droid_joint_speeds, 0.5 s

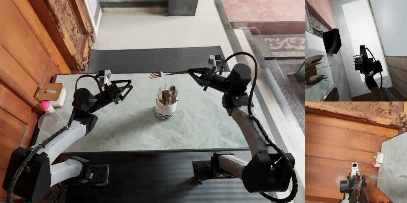R joints 0 66 51 11 -58 75, 330 -171 347, 53 85 -4, 14 -13 -98, 5. L joints -21 68 33 44 41 -84, 294 82 313, 47 -87 13, -25 1 97, 55. Camera -132 10 892, 51 -3 -86, -4 -100 1

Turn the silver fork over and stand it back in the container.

[0.19, 0.26, -0.36, 1.24, 0.29, 0.48, 1.00, -0.25, 0.39, -0.03, 0.76, -0.46, -0.44, 0.40]
